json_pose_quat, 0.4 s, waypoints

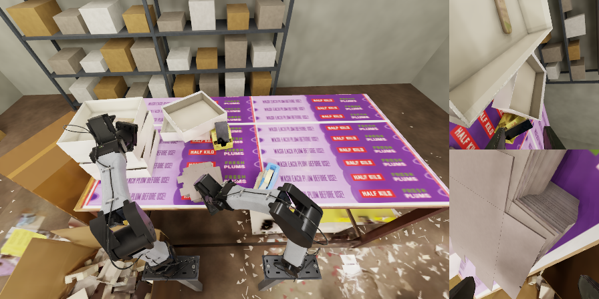R 263 105 82, 45 36 -82, -64 -50 -58, 92. L 433 382 340, 90 3 -43, 42 -27 86, 35. Camera -125 6 860, 65 2 -76, 0 -100 -2
{"right": {"position": [0.263, 0.105, 0.082], "rotation": [0.275, -0.857, 0.417, -0.129], "gripper": 0.092}, "left": {"position": [0.433, 0.382, 0.340], "rotation": [0.312, 0.669, 0.518, 0.432], "gripper": 0.035}}

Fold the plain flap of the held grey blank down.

{"right": {"position": [0.301, 0.006, 0.143], "rotation": [0.309, -0.849, 0.403, -0.147]}, "left": {"position": [0.378, 0.319, 0.263], "rotation": [0.383, 0.703, 0.420, 0.427], "gripper": 0.044}}
